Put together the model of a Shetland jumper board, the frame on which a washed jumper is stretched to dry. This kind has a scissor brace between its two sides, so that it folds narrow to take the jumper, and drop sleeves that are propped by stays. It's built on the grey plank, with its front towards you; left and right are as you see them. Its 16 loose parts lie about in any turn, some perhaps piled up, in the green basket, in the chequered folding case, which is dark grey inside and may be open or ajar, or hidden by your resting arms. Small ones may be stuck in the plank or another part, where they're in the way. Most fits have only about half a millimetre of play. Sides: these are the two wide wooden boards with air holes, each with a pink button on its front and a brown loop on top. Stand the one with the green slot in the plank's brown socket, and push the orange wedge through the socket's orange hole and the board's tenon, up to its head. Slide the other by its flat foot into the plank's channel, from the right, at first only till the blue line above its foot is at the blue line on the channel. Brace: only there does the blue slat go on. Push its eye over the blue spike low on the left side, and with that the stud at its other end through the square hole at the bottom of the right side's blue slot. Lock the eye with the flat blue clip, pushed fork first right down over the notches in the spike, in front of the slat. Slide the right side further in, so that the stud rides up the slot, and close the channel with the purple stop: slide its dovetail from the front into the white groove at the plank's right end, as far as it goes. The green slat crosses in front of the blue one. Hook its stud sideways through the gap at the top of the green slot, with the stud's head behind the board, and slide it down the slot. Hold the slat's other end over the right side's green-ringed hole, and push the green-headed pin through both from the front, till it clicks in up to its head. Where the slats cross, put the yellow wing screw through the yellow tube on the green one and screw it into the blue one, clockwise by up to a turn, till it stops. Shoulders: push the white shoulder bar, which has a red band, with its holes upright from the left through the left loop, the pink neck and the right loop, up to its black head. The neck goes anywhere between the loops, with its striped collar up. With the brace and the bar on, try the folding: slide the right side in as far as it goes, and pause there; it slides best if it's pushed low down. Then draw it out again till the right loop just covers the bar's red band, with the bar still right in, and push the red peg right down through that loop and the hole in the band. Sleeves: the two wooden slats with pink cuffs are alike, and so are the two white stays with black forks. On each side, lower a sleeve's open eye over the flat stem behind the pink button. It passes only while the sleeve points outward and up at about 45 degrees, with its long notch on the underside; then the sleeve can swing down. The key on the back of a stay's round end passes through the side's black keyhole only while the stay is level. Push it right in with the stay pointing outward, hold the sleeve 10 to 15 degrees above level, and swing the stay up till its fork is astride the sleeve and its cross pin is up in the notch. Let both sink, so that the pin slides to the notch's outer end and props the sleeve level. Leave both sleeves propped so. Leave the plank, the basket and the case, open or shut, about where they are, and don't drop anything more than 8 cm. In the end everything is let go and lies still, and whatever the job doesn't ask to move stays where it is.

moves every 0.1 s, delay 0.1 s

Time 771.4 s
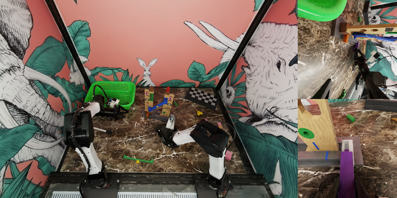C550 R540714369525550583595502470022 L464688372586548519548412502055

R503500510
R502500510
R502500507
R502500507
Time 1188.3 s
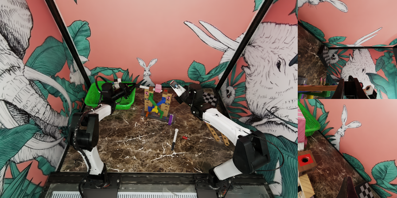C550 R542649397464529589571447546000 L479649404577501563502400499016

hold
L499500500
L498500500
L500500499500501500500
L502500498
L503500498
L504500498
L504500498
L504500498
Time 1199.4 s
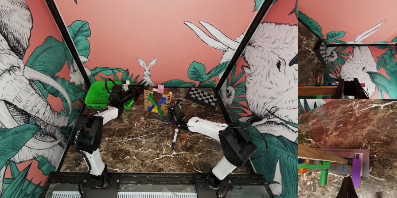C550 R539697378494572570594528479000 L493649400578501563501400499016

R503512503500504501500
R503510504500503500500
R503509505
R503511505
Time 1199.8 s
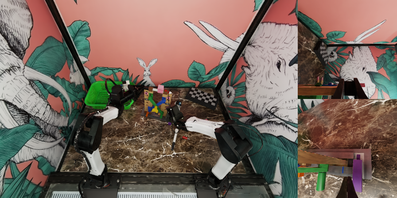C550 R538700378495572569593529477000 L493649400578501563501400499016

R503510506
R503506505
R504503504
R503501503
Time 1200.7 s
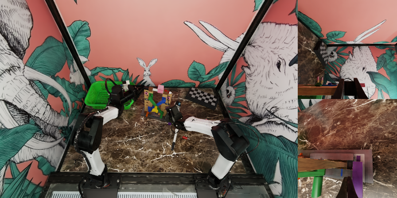C550 R538702380495572569593529477000 L493649400578501563501400499016

R502501500
R502501500
hold
R502501499
hold
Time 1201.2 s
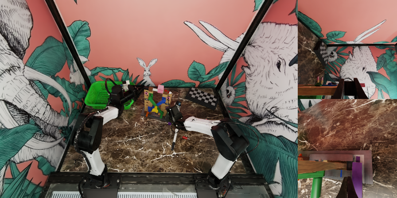C550 R538702380496572570593529476000 L493649400578501563501400499016

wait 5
R501507505
R500512511
R499517516
R497516517
R493505516502499502500
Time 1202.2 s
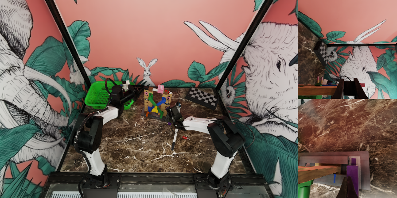C550 R541708382499573568593526473000 L493649400578501563501400499016

R490497517504498503500
R489498515503497502500
R490498512502497502500
R489498508501497502500
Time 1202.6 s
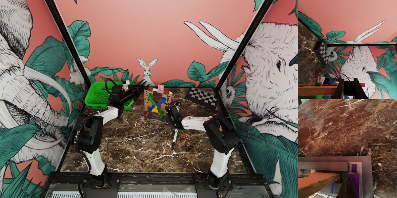C550 R540710386499572570592527473000 L493649400578501563501400499016

R488498504500497501500
R487498503500497501500
R487498503500497501500
R487498503
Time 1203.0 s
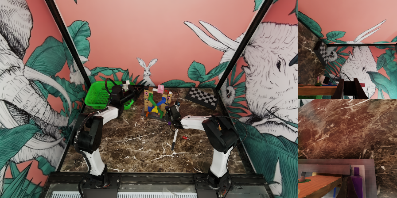C550 R540710387499571570592528473000 L493649400578501563501400499016

R485497504
R484496504
R484496502
R486496501
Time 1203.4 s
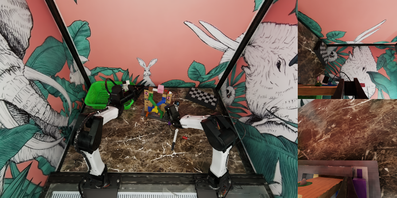C550 R538711388498571570592528474000 L493649400578501563501400499016

R489497500
R490497500
R490497500
R490497500
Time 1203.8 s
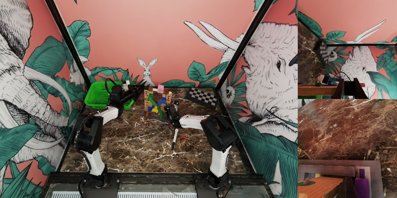C550 R538711388498571570593528474000 L493649400578501563501400499016

R492498500
R492498500
R493498500
R494498500
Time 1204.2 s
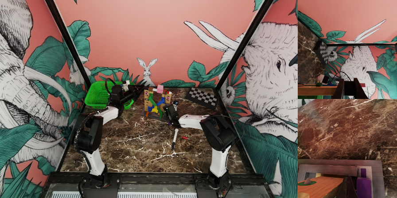C550 R537710388499572570593527474000 L493649400578500562501400499016

R496499500
R497499500
R498499500
R498499500
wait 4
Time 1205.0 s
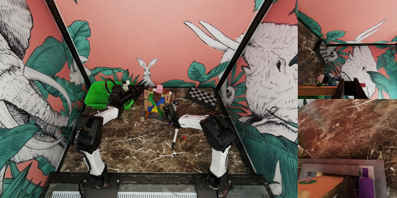C550 R536710388498572570593527475000 L493649400578500562501400499016

hold
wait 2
R497499501
R495499501500499501500
R493499502
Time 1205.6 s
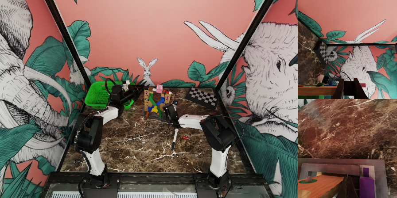C550 R535710388497572570593528475000 L493649400578500562501400499016

R492500503
R493502503
R494503502
R496504501
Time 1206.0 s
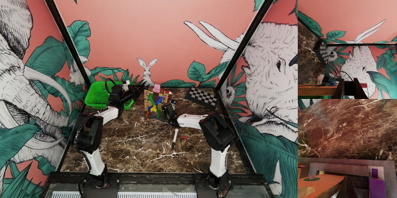C550 R531709389494571570593531478000 L493649400578500562501400499016

R499505500499502498500
R499505500
R499504500
R499504500
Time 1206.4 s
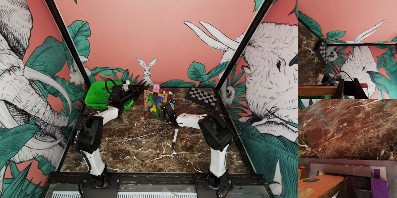C550 R531709389495571570593529476000 L493649400578500562501400499016

R499503500
R499503500
R499503500
R499502499
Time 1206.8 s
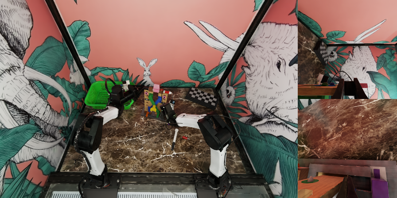C550 R531710389497571570593528475000 L493649400578500562501400499016

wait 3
R498500500
R497500500
R498500500
R498500500
R498500500
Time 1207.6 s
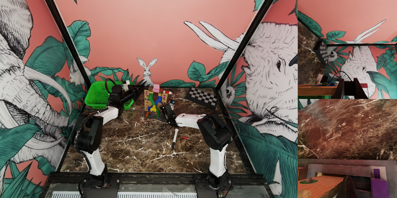C550 R531710389497571570593528475000 L493649400578500562501400499016

R498500500
R498500500
R498500500
R498500500
R498500500
R498500500
R498500500
R498500500
R498500500
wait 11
R499500500
R500501499
hold
hold
R503499497
R506497495500500500500
R505494492
R505492489
R506485483
R507478478
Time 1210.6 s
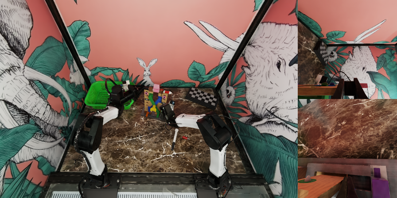C550 R531711388497572570593528475000 L493649400578500563501400499016

R508466472
R512458470501503498500
R522457466503507496500
R531464462503511494500
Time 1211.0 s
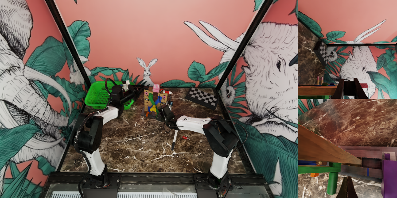C550 R523700381486570570592536483000 L493649400578500563501400499016

R527482469507515493500
R523496480510519494500
R516510488514522497540
R512513492516523499540
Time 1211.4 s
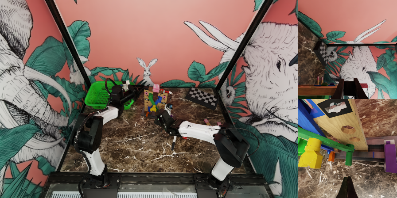C550 R518693370484564575590541484009 L493649400578500563501400499016

R517511499514521498526
R520504502515521499505
R522497505516521501500
R525499512515520500500
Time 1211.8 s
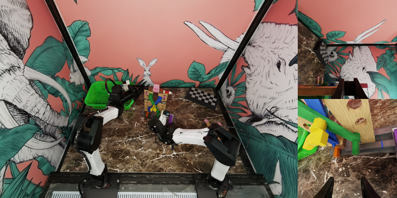C550 R511696366487553584584550481044 L493649400578500563501400499016

R528504516511517497500
R534506522508516495500
R536505522507515494500
R536504519505514493500
